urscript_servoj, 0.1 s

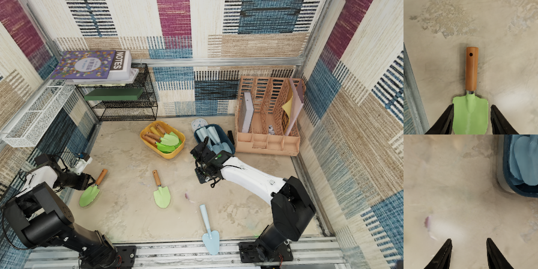R joints 42 90 68 -46 8 17, 283 -80 117, 35 15 -92, 40 -92 1, 41. L joints 39 91 60 -45 23 55, 290 451 82, 40 -17 -90, -33 -94 3, 45. Camera -120 -60 882, 64 -1 -77, -3 -100 -1
servoj([0.7377, 1.5675, 1.1882, -0.8035, 0.1376, 0.2971]) # right
rq_move(141) # right
servoj([0.6734, 1.5815, 1.0458, -0.7939, 0.3958, 0.9629]) # left
rq_move(131) # left

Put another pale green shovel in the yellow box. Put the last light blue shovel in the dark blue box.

servoj([0.9753, 1.3759, 1.0065, -0.9412, 0.2450, 0.6227]) # right
rq_move(135) # right
servoj([0.6709, 1.5715, 1.0465, -0.7902, 0.3902, 0.9599]) # left
rq_move(129) # left
